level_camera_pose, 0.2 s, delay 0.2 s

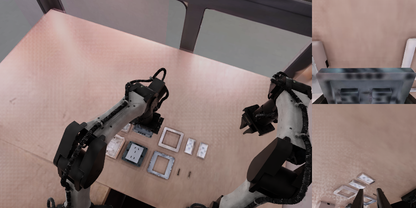R 344 713 266, -19 98 -8, 37 0 -93, 18. L -25 771 300, 0 100 0, 93 0 -38, 82. Camera 839, 2 89 46, 100 -2 0
R586678316481598492537500407018 L494693325500600500593500462082

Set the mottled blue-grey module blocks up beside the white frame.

R586678316480598492537500407018 L495705326499600499593500464069
